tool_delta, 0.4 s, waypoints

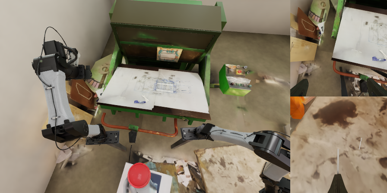R 675 871 -204, 30 66 -69, -92 0 -40, 1. L -345 542 412, -2 88 48, 100 0 5, 92. Camera 1021, -1 89 46, 100 1 0

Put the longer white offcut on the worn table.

R510545638473508520499 L500500500500500500500
